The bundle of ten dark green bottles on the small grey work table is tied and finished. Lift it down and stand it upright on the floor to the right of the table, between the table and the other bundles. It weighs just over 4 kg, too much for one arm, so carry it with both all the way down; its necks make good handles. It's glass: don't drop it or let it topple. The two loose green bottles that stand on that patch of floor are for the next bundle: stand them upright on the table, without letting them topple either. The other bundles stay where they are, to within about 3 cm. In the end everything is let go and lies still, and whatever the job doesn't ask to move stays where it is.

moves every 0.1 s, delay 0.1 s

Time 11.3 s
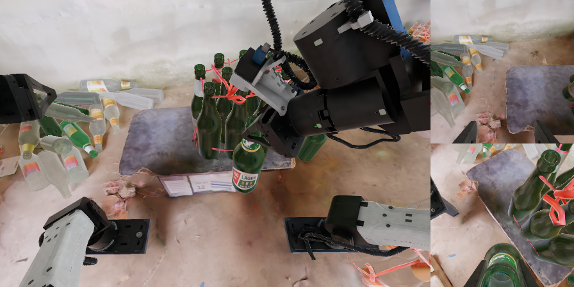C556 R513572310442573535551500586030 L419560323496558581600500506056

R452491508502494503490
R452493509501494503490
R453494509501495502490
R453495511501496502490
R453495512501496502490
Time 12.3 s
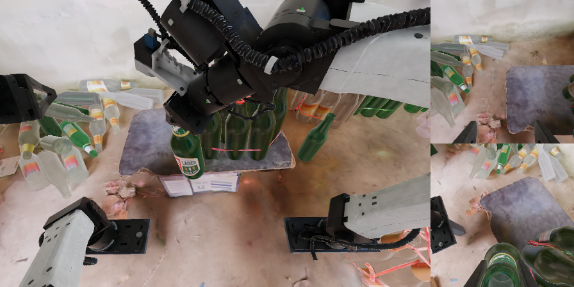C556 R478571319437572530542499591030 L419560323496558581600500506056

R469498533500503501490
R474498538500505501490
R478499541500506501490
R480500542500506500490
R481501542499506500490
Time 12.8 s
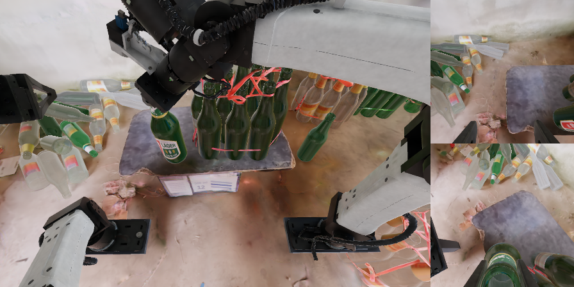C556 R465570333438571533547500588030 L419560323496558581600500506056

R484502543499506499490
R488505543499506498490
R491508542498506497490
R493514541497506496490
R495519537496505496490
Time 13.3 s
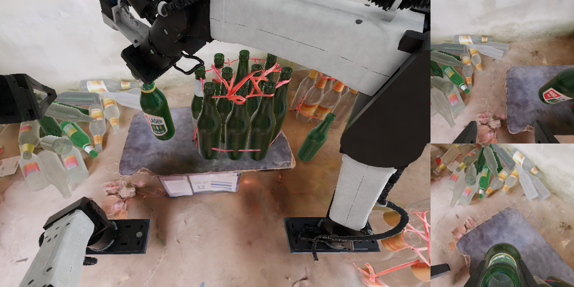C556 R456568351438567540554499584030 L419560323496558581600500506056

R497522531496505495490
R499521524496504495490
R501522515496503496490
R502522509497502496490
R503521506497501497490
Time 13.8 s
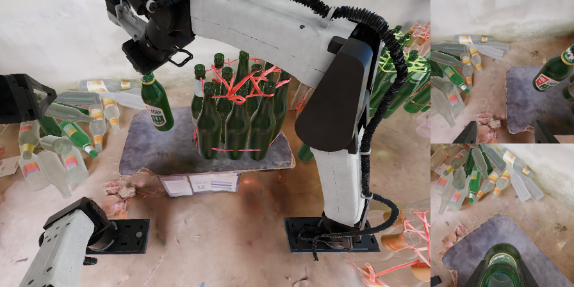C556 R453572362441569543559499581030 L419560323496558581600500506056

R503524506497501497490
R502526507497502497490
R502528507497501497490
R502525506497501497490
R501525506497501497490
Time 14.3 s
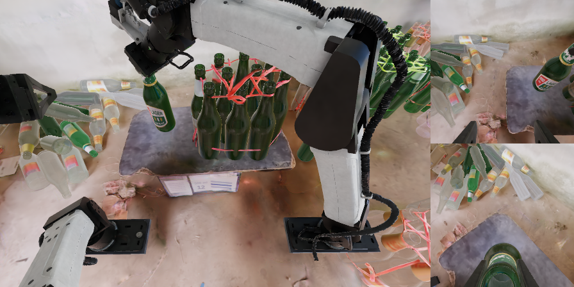C556 R454574363442569543559499581030 L419560323496558581600500506056

R501525505498501497490
R501524505498501497490
R502524504497501497490
R502520503497501497490
R502518504498501497490
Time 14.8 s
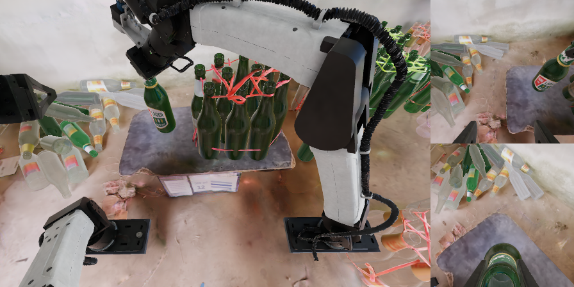C556 R453576364442569543559499580030 L419560323496558581600500506056

R502518503497501497490
R503519503497501497490
R503518503497501497490
R503514502498501498490
R501508501
R501504499
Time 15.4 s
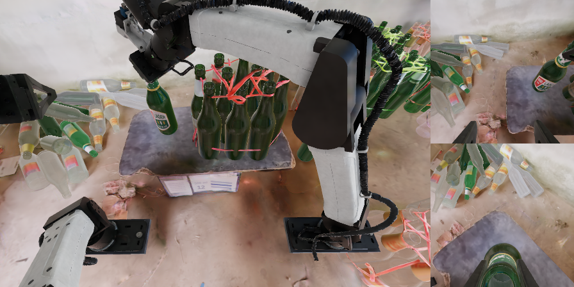C556 R454580365443570543560500580030 L419560323496558581600500506056

R501504498
R501504498
R501504498
R502504498
R502504498
R502504498
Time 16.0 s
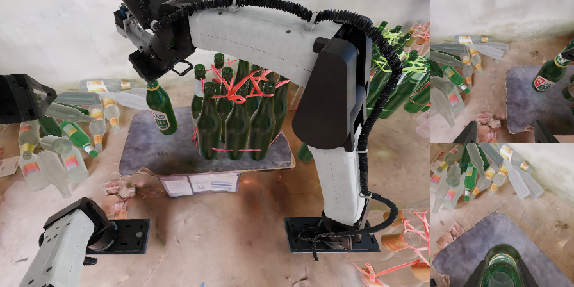C556 R453580365443570543560500580030 L419560323496558581600500506056

R503504497
R503504497
R502504497
R503504497
R503504497
R502504497
R502504497
R502504497
R503504498
R503504498498500498533
R503504498498500498533
R502503497498500498527
R501500499
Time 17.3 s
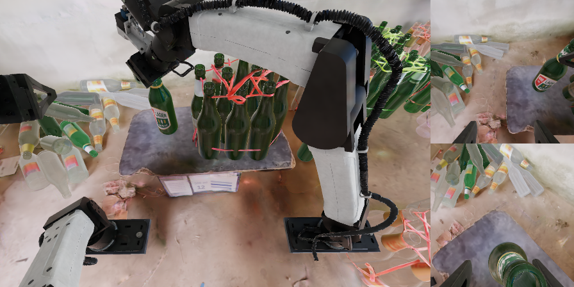C556 R454581365444571543560500580060 L419560323496558581600500506056

R499498501
R498497502
R498496502
R504487497
R510478492
R520459483
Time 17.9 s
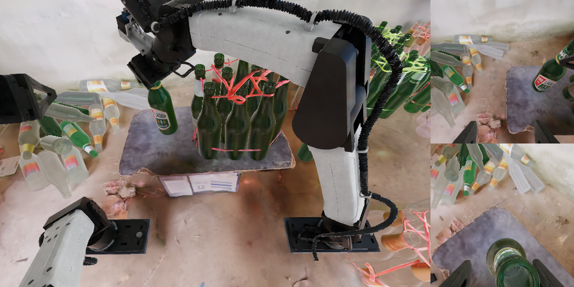C556 R455582364445573541560500580061 L419560323496558581600500506056

R529439476502500502500
R532425479504501504500
R523435486505501506500
R521442490504501505500
R531466493502503503500
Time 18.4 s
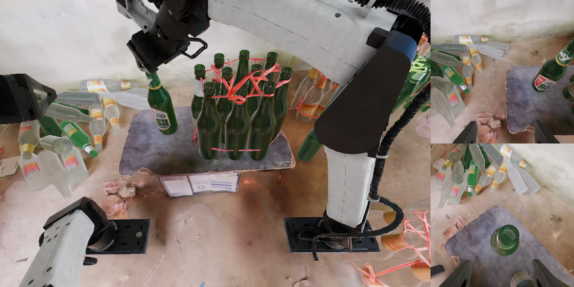C556 R462566359444571542560500580061 L419560323496558581600500506056

R541477496503505503500
R551482496504507504500
R551479498506508507500
R545475501509509509500
R542477503509509509500
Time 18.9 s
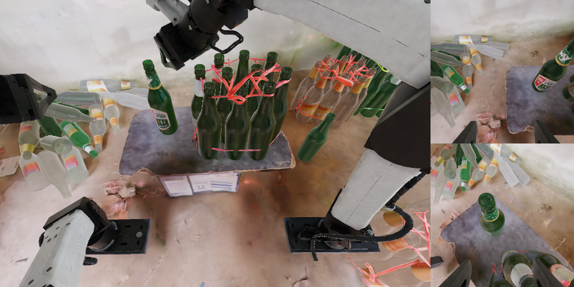C556 R479563356448572546565500576061 L419560323496558581600500506056

R542481505508510508500
R544483507508512507500
R545484507507513506500
R546484506507513505500
R546484507507514504500
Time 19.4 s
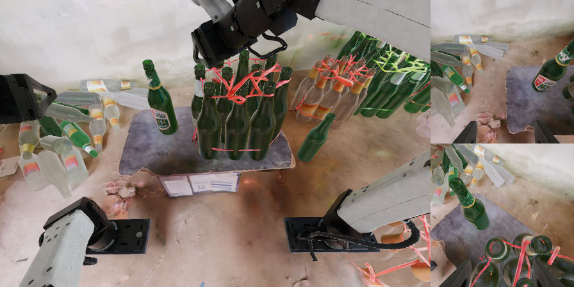C556 R497561356451568554574501567061 L419560323496558581600500506056

R548486506506515503500
R548488506506515503500
R550490505505515502500
R550491504505515501500
R550491503504515501500
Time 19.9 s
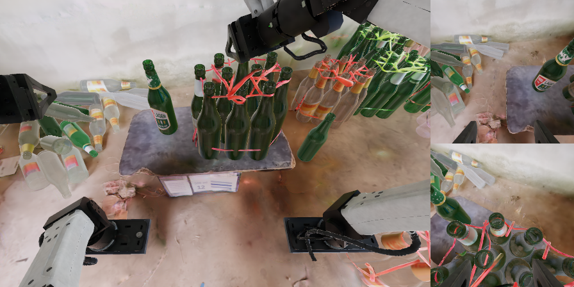C556 R515559358459566564584501553061 L419560323496558581600500506056

R550494502503515500500
R551497500502515500500
R551501499502515500500
R551504498501515499500
R550504498501514499500
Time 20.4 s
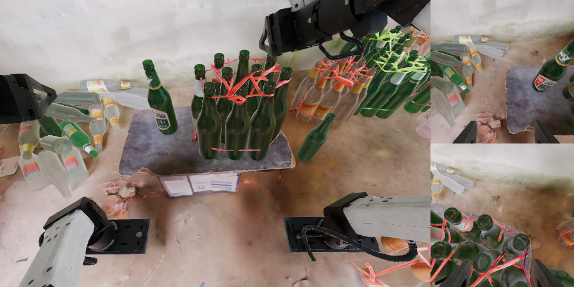C556 R534558360471564571593501537061 L419560323496558581600500506056

R548507498502514499500
R546511497502513499500
R544513497502512499500
R541512501504511500500
R538514503505510500500
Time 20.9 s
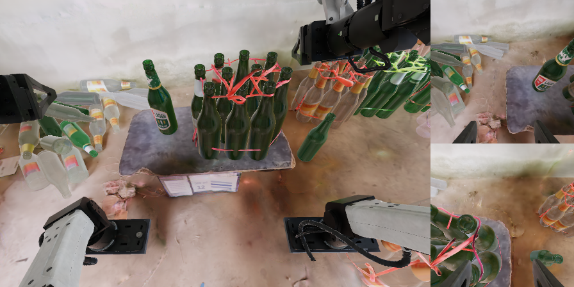C556 R554564360488567573599500516061 L419560323496558581600500506056

R535515503506508500500
R530517504507507499500
R527518505508506499500
R525519506508505499500
R525520507508505499500
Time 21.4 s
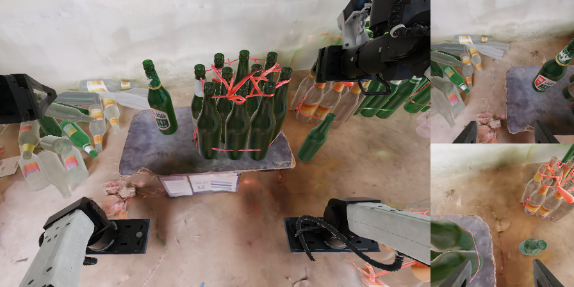C556 R569577359500569573600500500061 L419560323496558581600500506056

R523521508509504499500
R520522508509504499500
R519522508509504498500
R519521509510504498500
R520522510510504498500
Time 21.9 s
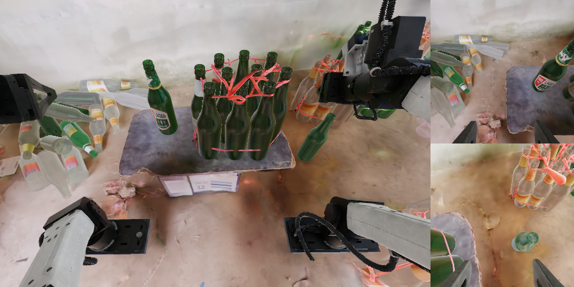C556 R578593359508569572599500489061 L419560323496558581600500506056

R522524510509504498500
R522526511508504498500
R521527511507504497500
R513516511507502497500
R512511511508501497500
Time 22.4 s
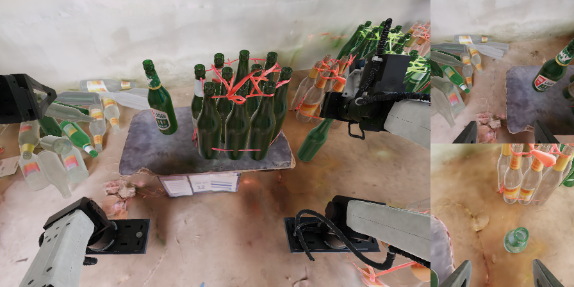C556 R587608359515568571598501479061 L419560323496558581600500506056

R513508511508501497500
R515513508506502497500
R512513506505501498500
R509509506505501497500
R507505507506500497500
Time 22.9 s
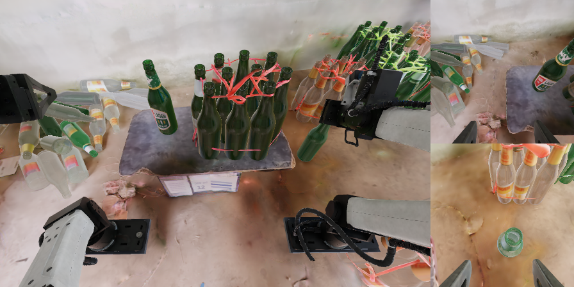C556 R591615360518567572597501475061 L419560323496558581600500506056

R506504506505500497500
R507504504504500498500
R506502504504500498500
R506503503503500498500
R505505503503500498500
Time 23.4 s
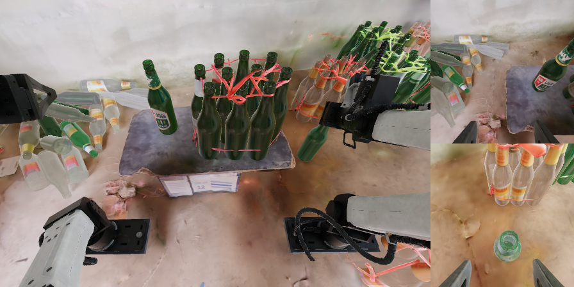C556 R593617361520565573596501473061 L419560323496558581600500506056

R505506502502500498500
R504504501502499498500
R503501501503499498500
R503499501503499498500
R502500501502499498500
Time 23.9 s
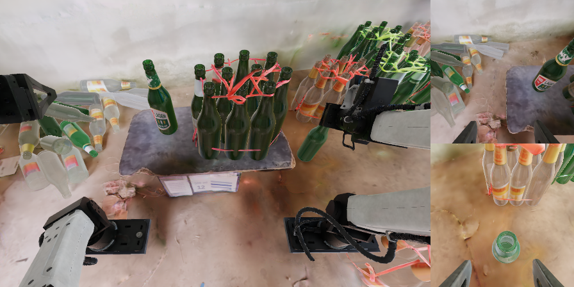C556 R594619361521565573596501472061 L419560323496558581600500506056

R501500501502499498500
R501500501502499498500
hold
hold
hold
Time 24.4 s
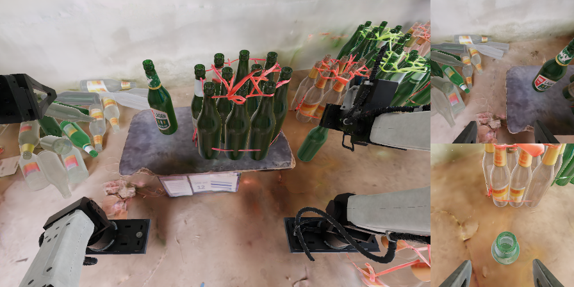C556 R594619361521563574596500472061 L419560323496558581600500506056

hold
hold
hold
hold
R501507503
R503513507
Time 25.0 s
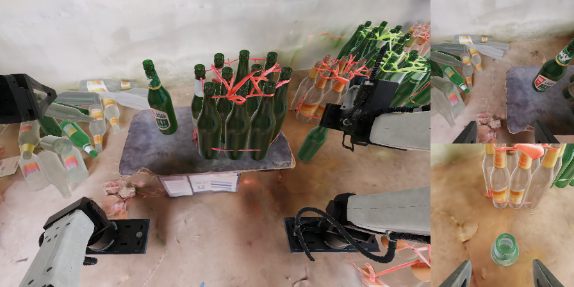C556 R594618362522563575596499473061 L419560323496558581600500506056

R506523514
R508528519
R508524521503500500500
R508515523505500499500
R507504524507500498500
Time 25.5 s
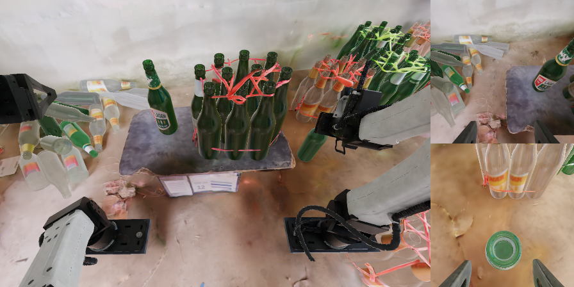C556 R596633364521568570596499472061 L419560323496558581600500506056

R507499524508500498500
R506492521508500498500
R505487519507500498500
R504485516506500498460
R503487514505500499460
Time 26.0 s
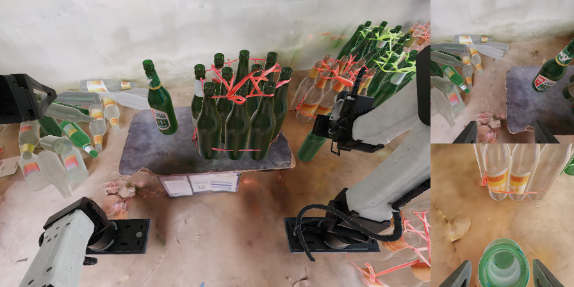C556 R597637367521566572596499472052 L419560323496558581600500506056

R503489512504500499460
R503489512504500499468
R503490512504500499468
R502490511504500499468
R502480509504500499490
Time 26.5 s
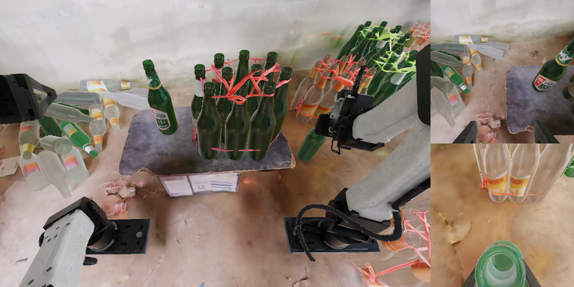C556 R597636368521566572596499472032 L419560323496558581600500506056

R502471508504500499490
R499449504504499499490
R496428501505499499490
R490412497507497498490
R485410492506496499490
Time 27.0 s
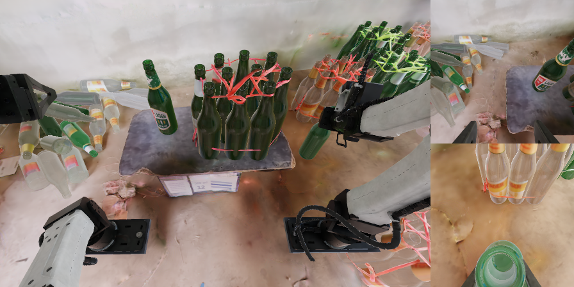C556 R597625368521567572596499472032 L419560323496558581600500506056

R479420483503495500490
R473430475498493501490
R471436471496493501490
R471434470497493501490
R472430471499493501490
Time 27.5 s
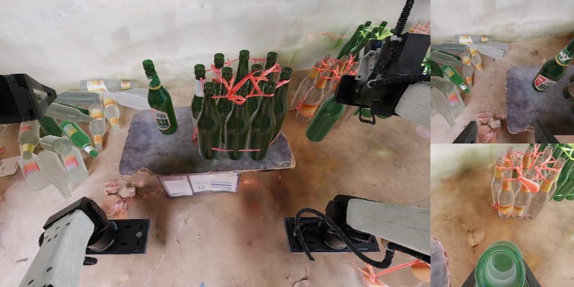C556 R591594364518563576597500477032 L419560323496558581600500506056

R474428472500493500490
R478439476500494500490
R482452478500495500490
R488473483
R492486486
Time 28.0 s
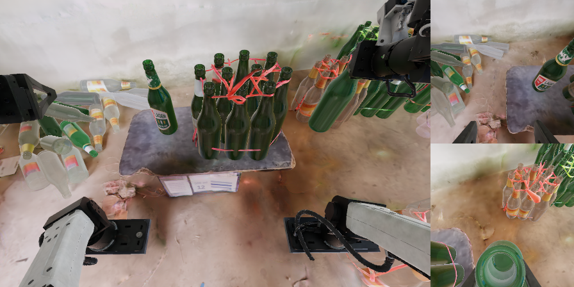C556 R584572357512564576599500484032 L419560323496558581600500506056

R495490491
R496486494505499499490
R496483497507499499490
R497481498507499499490
R497483499507499499490
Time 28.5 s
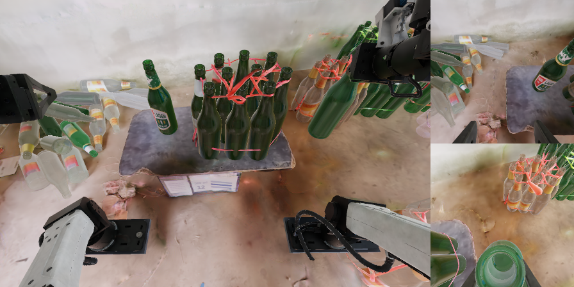C556 R582572354511567573599500485032 L419560323496558581600500506056

R499488501505500499490
R499491502504500499490
R500494503
R501494503
R502494503
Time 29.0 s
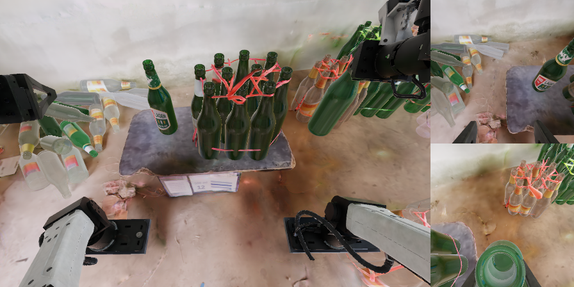C556 R581570354511565575599500486032 L419560323496558581600500506056

R502495503
R502496502
R502497501
R501498500
hold
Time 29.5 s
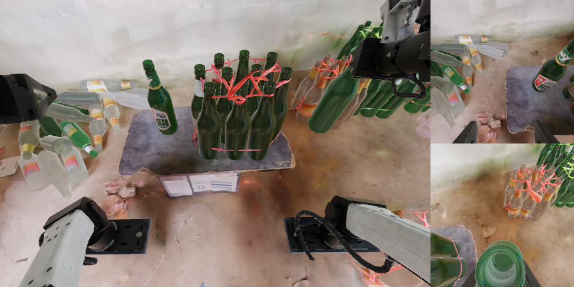C556 R582569354511563577599500486032 L419560323496558581600500506056

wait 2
R490501490498496500490
R479502479498491501490
R475504475497490501490
R470510468494487501490
R466520466491485501490
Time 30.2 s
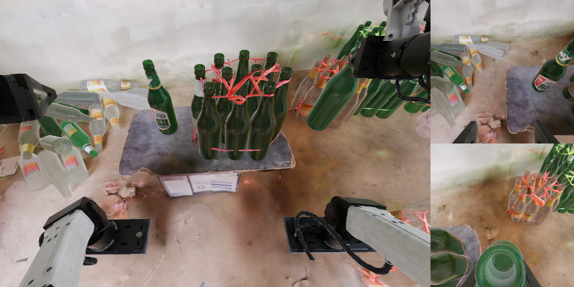C556 R577564350507558581600499491032 L419560323496558581600500506056

R463527464488483501490
R462530462487482501490
R463532461486481500490
R463534461486480499490
R463535462486479498490
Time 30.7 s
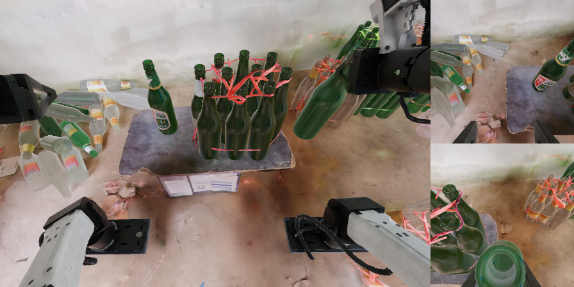C556 R564562338491558581599499512032 L419560323496558581600500506056

R464534462487477498490
R465533463487477497490
R465531466488477496490
R463531468488476496490
R463530473488478495490
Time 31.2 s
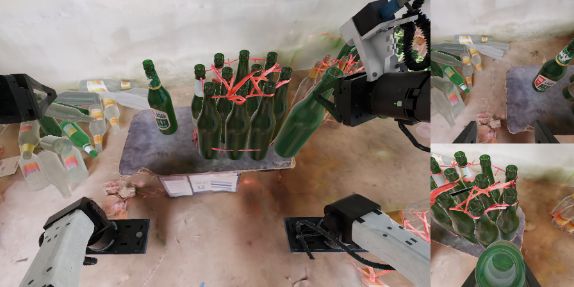C556 R548563324465559573590499544032 L419560323496558581600500506056

R465529477489480494490
R464527482491482494490
R465526486492484494490
R463526493493486493490
R459524498494487493490
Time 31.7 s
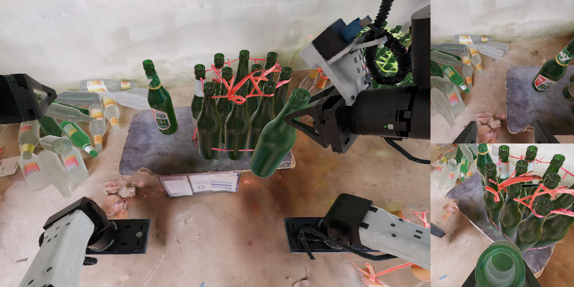C556 R532564312442561555569500573032 L419560323496558581600500506056

R455522502495488494490
R454519504496489495490
R453516504498489496490
R453513504498490497490
R451510504499491498490
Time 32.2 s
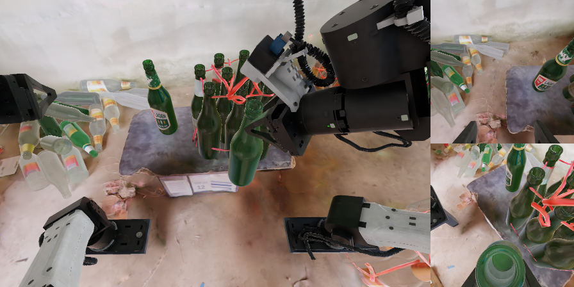C556 R514568311437566540553500585032 L419560323496558581600500506056

R452505505499492499490
R451502507500493500490
R451502510500494500490
R451504511500494500490
R452506513499495499490
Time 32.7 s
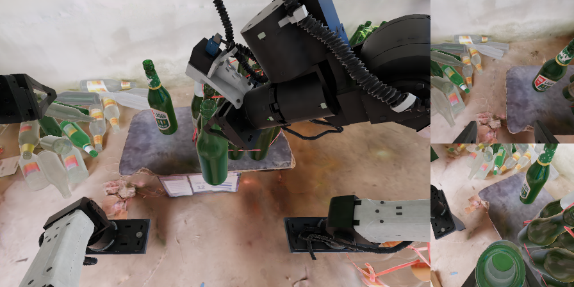C556 R496569313433566534545500589032 L419560323496558581600500506056

R453507515499496499490
R454507516499496499490
R455508517499497498490
R455509518499497498490
R456510519499497498490
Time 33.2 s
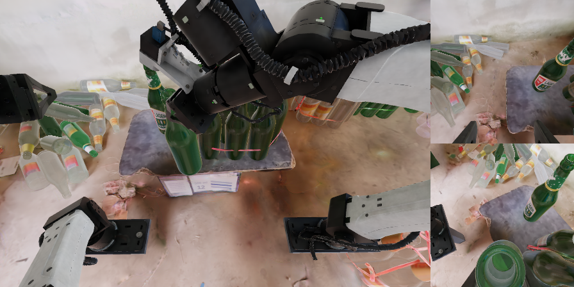C556 R478568320432566533544500590032 L419560323496558581600500506056

R458511520499498498490
R459512522499498497490
R460513524498499497490
R461514526498499497490
R463516526498500497490
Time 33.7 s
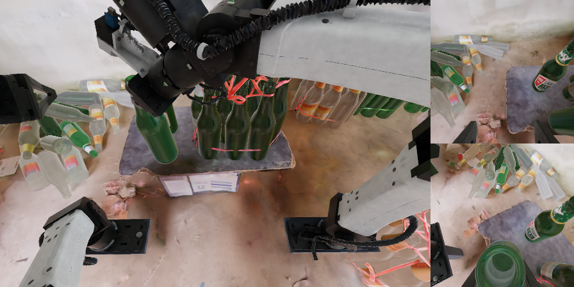C556 R461567328432565534544499590032 L419560323496558581600500506056

R467518527497500496490
R479520520497500495490
R486529516497500494490
R491536512496500493490
R489539512496499493490
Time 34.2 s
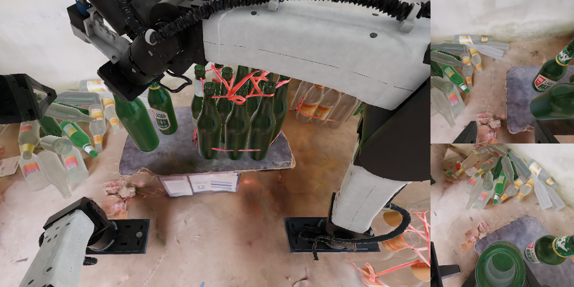C556 R449567336431563535545500589032 L419560323496558581600500506056

R488538513497500494490
R490533512497500496490
R491526511498500497490
R492521510
R494522509
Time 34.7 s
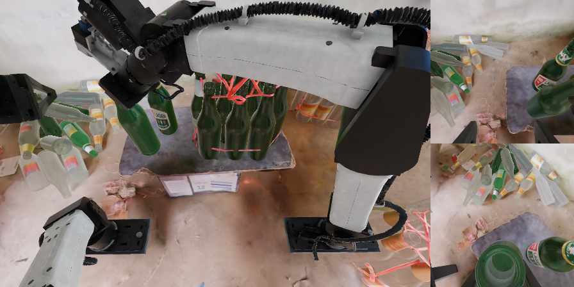C556 R446574338433566535545499589032 L419560323496558581600500506056

R496524508498499497490
R497527507498499497490
R498531507498499496490
R499532505497499495490
R500534504497499494490
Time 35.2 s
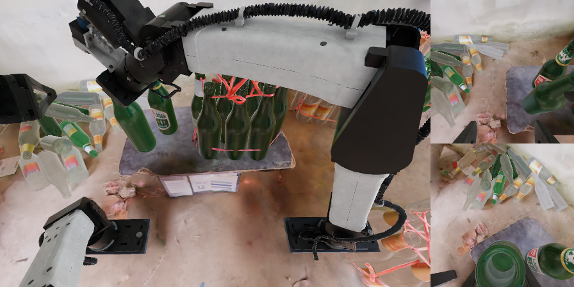C556 R444573340431563536546499589032 L419560323496558581600500506056

R501536503496499493490
R502537503496499493490
R502537503496499493490
R501537503496499493490
R502533502496499493490
R502523500497499495490
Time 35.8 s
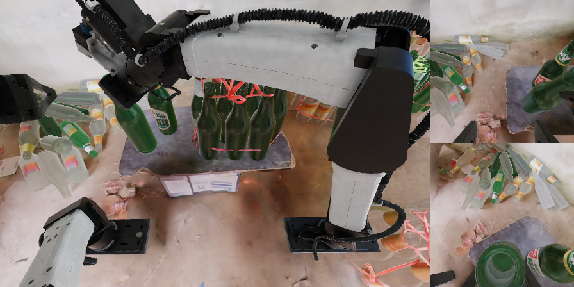C556 R444577341432565535546499589032 L419560323496558581600500506056

R502509498498499498490
R502502497
R502502497
R502502497
R502502497
R502502497
R502502497
R502502497
R502502497
R502502497
R502502497
